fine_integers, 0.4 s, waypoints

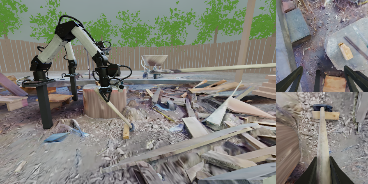R 428 -368 181, 10 3 -99, -5 -100 -4, 29. L 307 266 396, 34 -1 -94, 11 -99 5, 93. Camera 523 -1158 404, 12 97 -22, 99 -12 0
42766,-36823,18084,-31020,792,-1540,2880,30677,26612,39588,30637,1739,5308,9291

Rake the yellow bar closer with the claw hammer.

39549,-37353,18677,-31333,1248,-388,0,30673,26598,39593,30642,1725,5301,9374
